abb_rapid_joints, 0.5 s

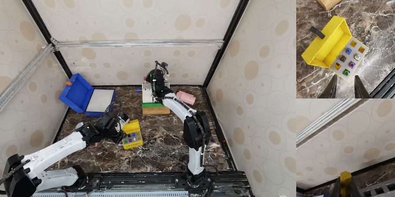R joints 27 111 96 4 24 36, 558 -101 329, 98 5 -18, -5 -85 -52, 13. L joints -44 69 51 -39 3 -5, 216 82 165, 36 -43 -83, -66 -74 10, 28. Camera -127 -55 897, 64 -1 -77, -1 -100 0
T_ROB_R: MoveAbsJ [27.0,110.9,95.6,4.0,23.7,36.1], vmax, fine, tool0;
T_ROB_R: g_MoveTo 13.1;
T_ROB_L: MoveAbsJ [-44.1,68.6,51.1,-38.5,3.5,-5.3], vmax, fine, tool0;
T_ROB_L: g_MoveTo 28.5;

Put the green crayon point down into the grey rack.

T_ROB_R: MoveAbsJ [24.5,116.2,95.2,18.7,29.6,21.5], vmax, fine, tool0;
T_ROB_R: g_MoveTo 0.0;
T_ROB_L: MoveAbsJ [-48.9,75.4,55.7,-50.7,-0.9,-2.8], vmax, fine, tool0;
T_ROB_L: g_MoveTo 27.5;
